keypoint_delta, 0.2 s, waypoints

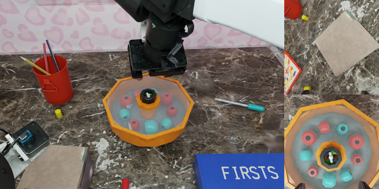R 24 339 412, -9 91 40, 99 2 17, 59. L -201 344 170, 5 78 63, 67 44 -59, 55. Camera 543, 0 70 71, 100 0 0

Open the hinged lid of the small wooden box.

R482523506548498534538496474 L523559491466493529491452530
